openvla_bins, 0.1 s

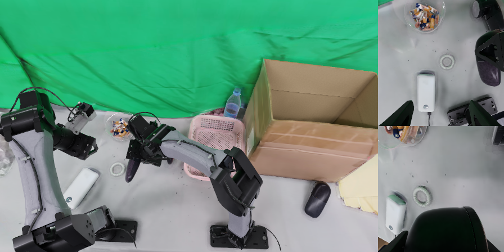R -178 115 825, -43 34 84, 89 30 34, 76. L -324 59 692, 13 24 96, 91 34 -21, 70. Camera 877, 2 -55 -84

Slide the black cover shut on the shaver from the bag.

127 130 129 127 135 116 100 129 128 128 128 129 129 193
